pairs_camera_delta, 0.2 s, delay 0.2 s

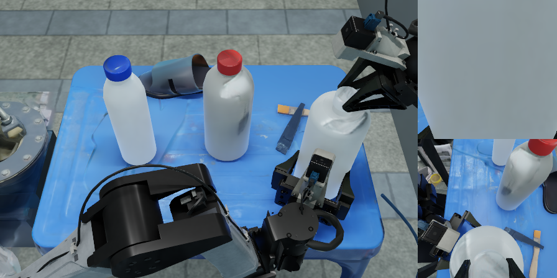R 203 -63 624, -68 40 62, 0 -84 54, 34. L 198 47 755, 45 -73 52, 89 35 -29, 87. Camera 722, -1 -58 -81

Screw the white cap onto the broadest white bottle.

R: position x=+0 y=+12 z=+11 rotation rx=-2.5 ry=+12.0 rz=+15.9 grip=-2 | L: position x=+0 y=+0 z=+0 rotation rx=+0.1 ry=-0.1 rz=+0.2 grip=-40
